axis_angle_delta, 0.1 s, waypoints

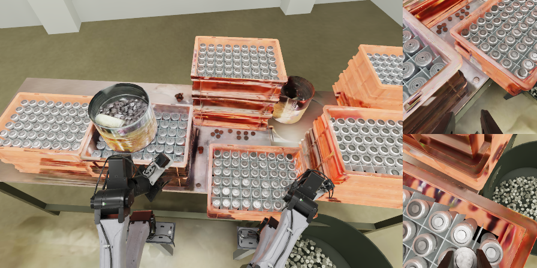R 137 -352 152, 37 -44 -82, -88 -45 -15, 23. L 132 145 275, 55 -55 -64, -71 -70 -1, 26. Camera -149 15 969, 55 3 -83, 6 -100 1

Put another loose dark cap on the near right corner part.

right position: -2.1 -0.2 -1.3; rotation: -0.33 -0.37 0.87 4.1; gripper: 1.2
left position: -0.1 -0.1 0.0; rotation: 0.89 -0.08 -0.45 0.4; gripper: 2.6
